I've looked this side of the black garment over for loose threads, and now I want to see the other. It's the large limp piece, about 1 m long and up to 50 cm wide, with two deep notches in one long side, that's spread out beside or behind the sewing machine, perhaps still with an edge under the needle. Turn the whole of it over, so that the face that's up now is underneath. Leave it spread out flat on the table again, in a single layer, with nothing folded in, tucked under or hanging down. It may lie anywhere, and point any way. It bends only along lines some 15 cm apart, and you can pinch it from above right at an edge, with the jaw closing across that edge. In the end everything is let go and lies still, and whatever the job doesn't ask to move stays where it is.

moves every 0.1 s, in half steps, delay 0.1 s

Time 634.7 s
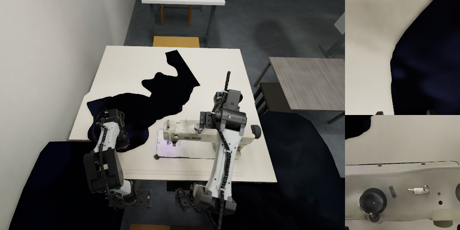C558 R541663340502588548600500495094 L429723336497600503459496591037

L504506482493494495500
L504506484493496495500
L504504484493498495500
L504502486494500497500
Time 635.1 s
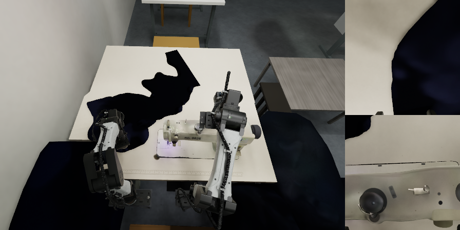C558 R541663340502588548600500495094 L429724336498600502457497590037

L504502486494500497500
L503500488
L501500490
L501498494
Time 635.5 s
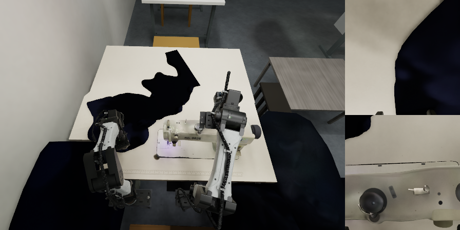C558 R541663340502588548600500495094 L429724335499600501457499590037

hold
hold
hold
hold
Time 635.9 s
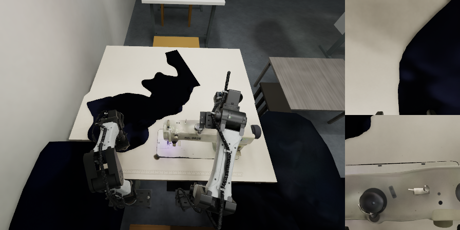C558 R541663340502588548600500495094 L429724334500600499456501590037

hold
L502526502
L504546500
L506560501
L505552513508500503500
L501540526512500503500
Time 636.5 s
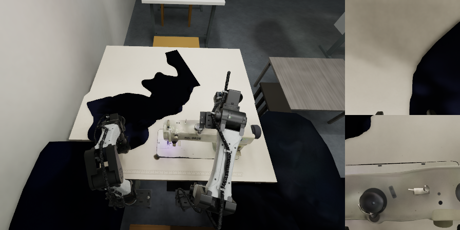C558 R541663340502588548600500495094 L430731330501600494456506590037

L498534532514500504500
L498530530514500504500
L499528524512500503500
L499522524512500503500
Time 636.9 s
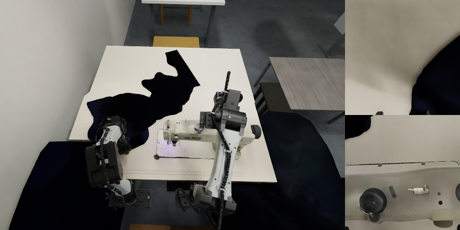C558 R541663340502588548600500495094 L430736331501600495456505590037

L499522524510500503500
L499522522510500503500
L500522520510500503500
L500516518510500503462
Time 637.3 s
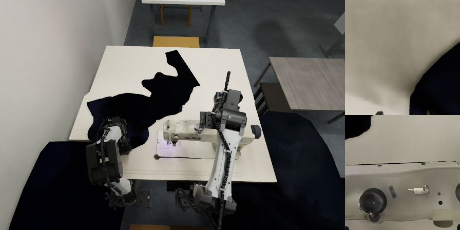C558 R541663340502588548600500495094 L430739331500600495456505590037

L500510520510502503462
L503508512506502503484
L503508510506500503490
L503508510506500503490
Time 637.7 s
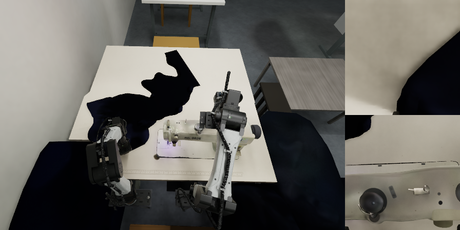C558 R541663340502588548600500495094 L430739333500600497456503590010

L503508510506500503490
L503506510
L503504510
L501504510
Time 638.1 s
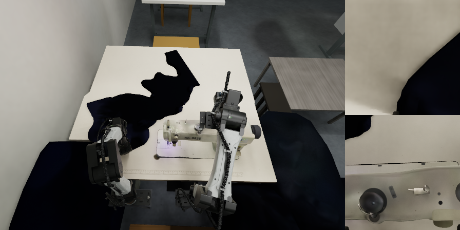C558 R541663340502588548600500495094 L430740333500600498456502590010

L501502508
L499502506
L500500504
L500500504
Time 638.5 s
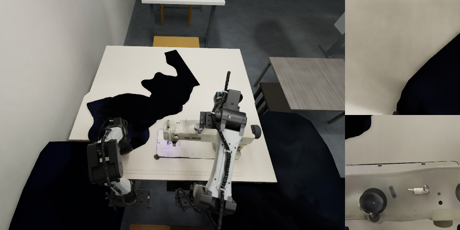C558 R541663340502588548600500495094 L430740333499600498456501590010

L500500504
L500500504
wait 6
R493502529501506506491 L494494503
R485502559503512510491 L489490505500502500490
R482502584506518515495 L485484506
R486494571509516511500 L487484507
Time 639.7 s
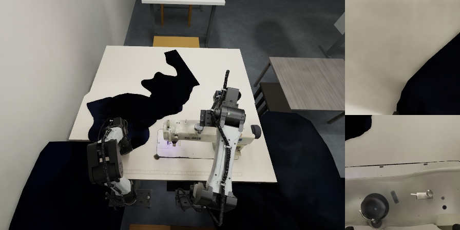C558 R540665345501589546600503493086 L430740333499600499456501590010

R488488571513520512492 L477484511500506500490
R485484577512522514492 L468486514500510500490
R481486594514524516495 L460486515500512500490
R487492573511520513500 L467488510500510500490
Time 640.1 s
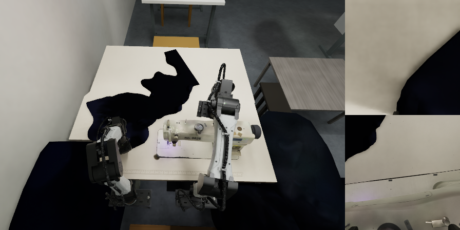C558 R537666356498588548598510485078 L429740335500600500457500591010

R486496571509522513491 L463488510498512500490
R483494575509524513491 L454490511498516500490
R477494592510526515495 L444490514498518500490
R486500571507522511500 L457490507496516500490
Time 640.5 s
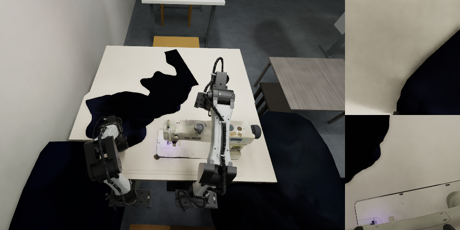C558 R534667367496587550596518477070 L424740337500600501460499592010

R486514565501526512493 L453488508496518500490
R483522562496530514493 L444488510496522500490
R476526568496532514500 L438488511496522500490
R473548561488534515494 L432488510494526499490
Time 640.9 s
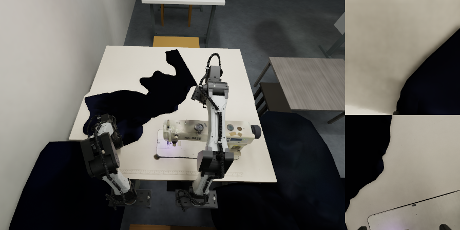C558 R531671377495587549591524466063 L416740341500600502465498594010

R474558553484536514494 L431488508492528499491
R481548542484532512500 L439488503492526499491
R480556532481534510500 L440490499490528499491
R479564522477536511500 L438490497488528497491
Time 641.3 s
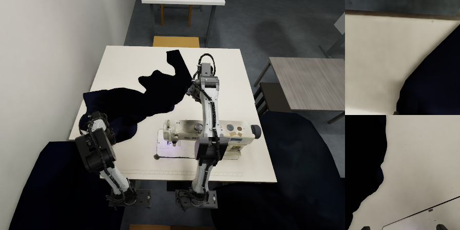C558 R527680386495590543584528452058 L406740346498600504473495596009

R480562512477532509500 L444490493488526497491
R479574506475532507493 L442490493488528497491
R482578500473534507493 L441490489486528496491
R484570498475532505500 L445490489486528496491
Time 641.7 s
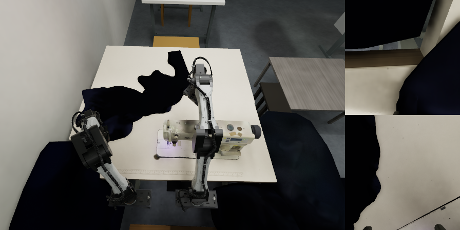C558 R523691390495594534573527437052 L395740350498600505481495598009

R483580494473534503500 L443490489488528497491
R485584488473536503500 L443490487486530496491
R486580486474534501500 L445490489486530496491
R486592482472534501500 L445490489486530496491
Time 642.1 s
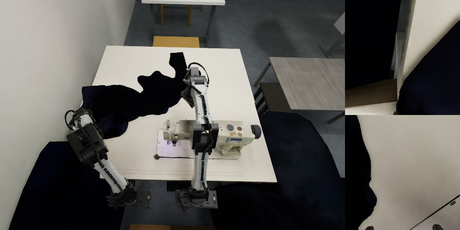C558 R520700391495596526563523426052 L387740353498600505488494599009

R486602480470534500500 L445492487486530496491
R486602478470532498500 L447492486486530496491
R484602480472534499495 L445492485486530496491
R486596482474532499500 L448492484487530494491
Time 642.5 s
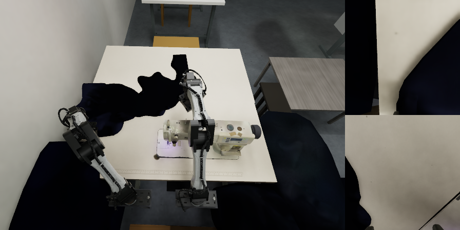C558 R517715389496599514550514414049 L377740357498600506498494600009

R488590482474530499500 L452494482487528494491
R492572483478524497500 L466494478485524494491
R494548483484516498500 L471494474485524494491
R496526485488510497500 L473494475485522494491
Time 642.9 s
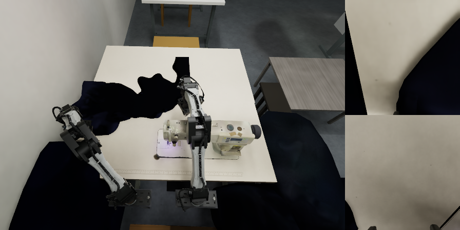C558 R516725389496600507540508409047 L370740359498600506504494600009

R496514485492506497500 L473494475487522494491
R496514483490504497500 L475494473487522494491
R498514484490502497500 L483494470487518494491
R498514484490502497500 L487494470487518494491
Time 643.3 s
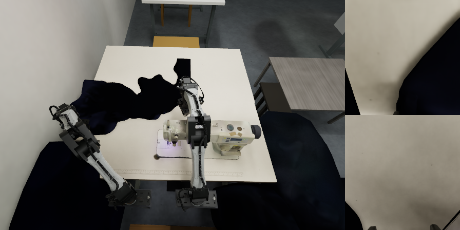C558 R515725389496600507537508407047 L365740361498600506509495599009

R498514484490500497500 L487496470487518494491
R500514484490500497500 L485494472487518494491
R504510484492500497500 L483494472487518494491
R505504489494500497500 L487494470487516494491
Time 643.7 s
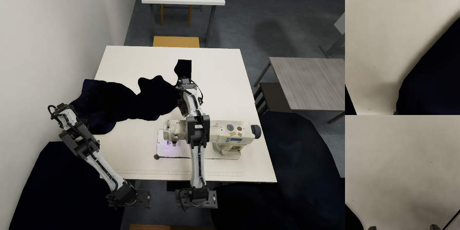C558 R514727388496600504537505407047 L363740362498600505512495599009

R505500493 L494496467487514494491
R505500495 L498496466487512494491
L498496466487512494491
L498496466487512494491
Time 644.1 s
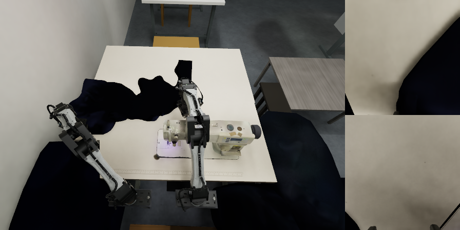C558 R515727387497600502537503407047 L362740362498600505513495599009

L500494466487512494491
L502496466487512494491
L506496470489510495491
L511496479491508495491
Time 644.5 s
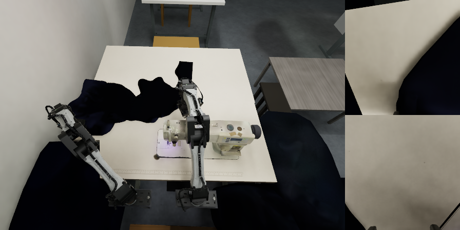C558 R515727387497600502537503407047 L360740360499600503516497599009

L514498488492506497491
L513498493496504498491
L510498499
L510498501
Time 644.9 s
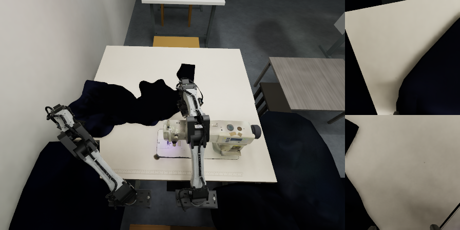C558 R515727387497600502537503407047 L360740358499600500518500598009

L508498503
L506500501
L506500501
L506500501
L504498500
L504498502
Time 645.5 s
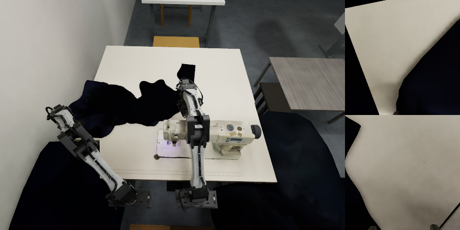C558 R515727387497600502537503407047 L361740357500600499518501598009

L502496504
L502496504
L500496504
L500496502
L500496502
R490500503502498500500 L497496492
R479504504504494500500 L494496483
R475504505506492503500 L489496473
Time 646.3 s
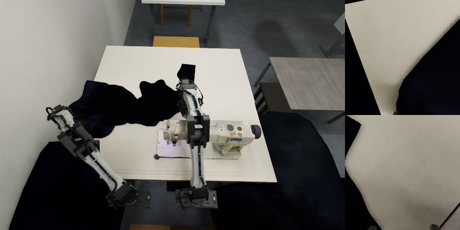C558 R515728386498600501537502407047 L362740356500600499518501598009

R469502510508490503500 L486498468502502500491
R468494516510490503500 L480498467
R472492519512490503500 L477498471
R476492517510490503500 L477498475
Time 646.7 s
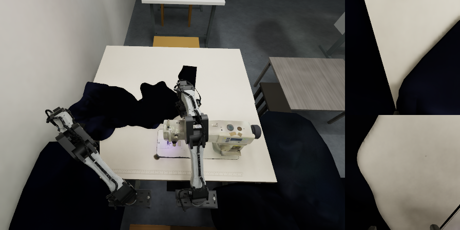C558 R512729386498600501539502408047 L362740353501600498519501598009

R478492516510492503500 L477496477502502504491
R478492516510492503500 L477496477
R478492514510492503500 L477496477
R478492514510492503500 L476496479
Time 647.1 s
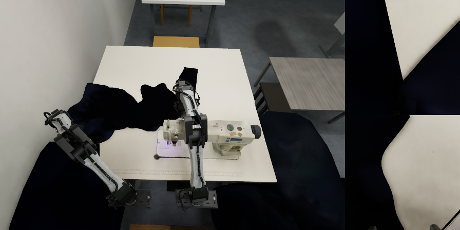C558 R511730386497600502541503409047 L362740350502600498521501598009

R482490514510492503500 L478496485
R484486514510494503500 L479496491
R486486514510494503500 L479496493504498504491
R486486512508494503500 L478496495504498504491
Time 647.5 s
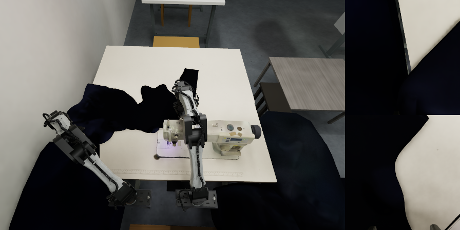C558 R510731387497600502542503409047 L361740348502600498521502598009

R486486512508494503500 L480496496504498504491
R489484511508496503500 L482494498504498504491
R493486509508498503500 L486496502504498504491
R495486507506498503500 L489496505504496504491
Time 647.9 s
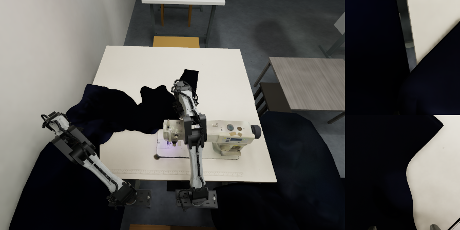C558 R509731387497600504544505410047 L360740347503600498522501598009

R498486504 L491496507504498504491
R498486502 L493496507
R498486502 L493496505
R498488502 L495496505
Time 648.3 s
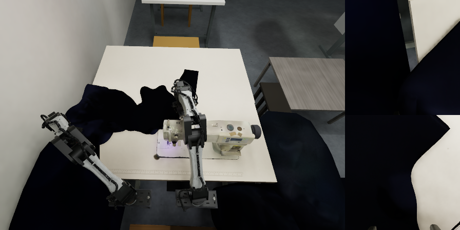C558 R508730388497600505545506411047 L360740347502600499522501598009

R500492502 L496496504
R500496500 L496496504
L498496504
L498496504
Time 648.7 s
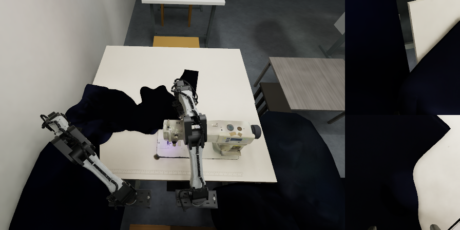C558 R508729388496600506545507411047 L360740347502600499522501598009

L498496502
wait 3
R505520493494502497500
R510538485490502497500
R512550481489504495500
R512552481489504495500
R511552489493504495500
R511552495495504495500
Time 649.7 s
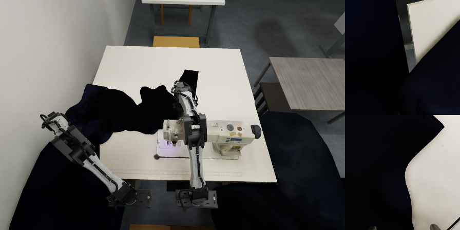C558 R508732386496600503545504411047 L359740347501600499521500598009

R510554497495504495500
R510552497495504495500
R510554497495504495500
R511558493493504495500
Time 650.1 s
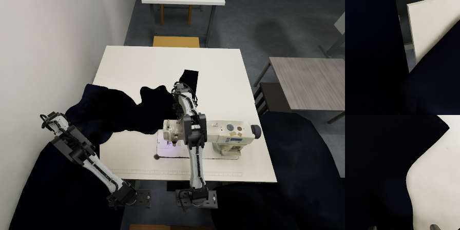C558 R508734386496600504545505411047 L359740347501600499521500598009

R511560493493504495500
R511560493493504495500
R511558491493504495500
R511552491491504495460
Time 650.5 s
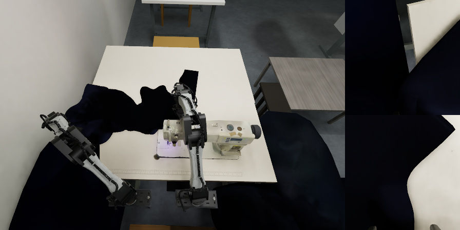C558 R508736387496600505545506411047 L359740347501600499521500598009

R511548491491504495460
R511546491491504495473
R511546491491504495495
R511546491491504495500
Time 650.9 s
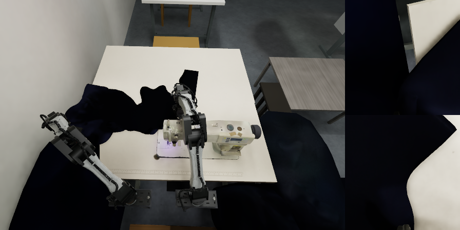C558 R508737386496600505545506411000 L359740347501600499521500598009

R511544491493502495500
R509534493493502495500
R507522493494502497500
R507520493
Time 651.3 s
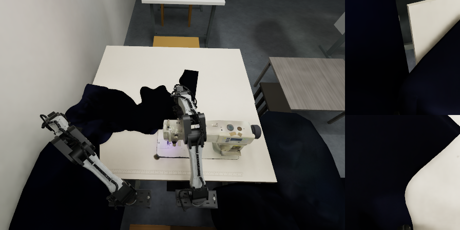C558 R508740386497600503545504411000 L359740347501600499521500598009

R507520495
R505518495
R505518495
R505516495
R505516495
R505516495
R505516495
R505516495
R505516495
R505516495
R505516495
R511494493496502498524
R515472492496502498524
R515474490496502498540
R514478488494502497540
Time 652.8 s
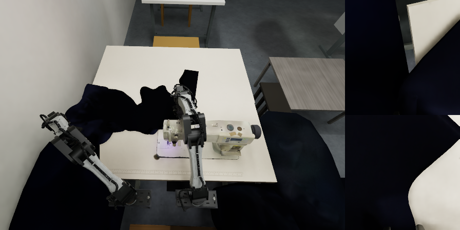C558 R508740387497600504544505410028 L359740347501600500521500598009

R514478484492502497530
R516480484492500497511
R518480482493500495500
R518480482493500495500
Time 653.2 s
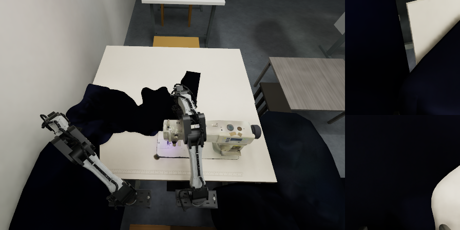C558 R508739387496600504543505410063 L360740347502600499522500597009

R518482484495500495500
R516482488
R515492492
R513500495
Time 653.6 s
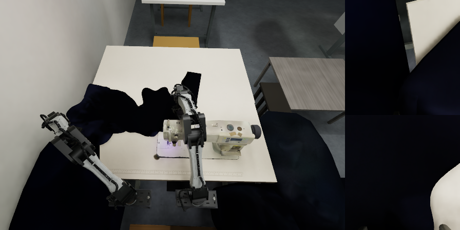C558 R508739386497600501543503410063 L360740347502600499523500597009

R510506497
R510508497
R508514497
R508520497
